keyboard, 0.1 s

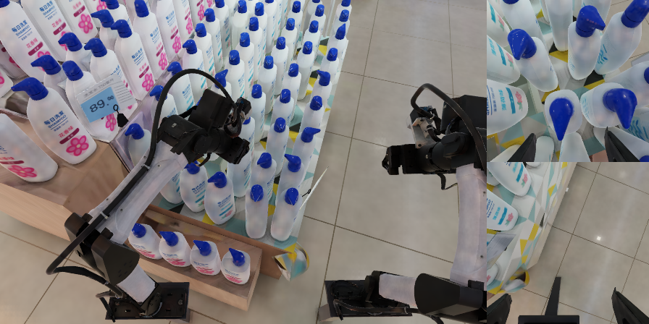R 384 592 374, 1 89 46, 100 -2 2, 92. L -29 617 452, 39 79 48, 79 -1 -62, 61. Camera 895, -1 84 54, 100 2 0

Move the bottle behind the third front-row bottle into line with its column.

L> d2 f3 w4
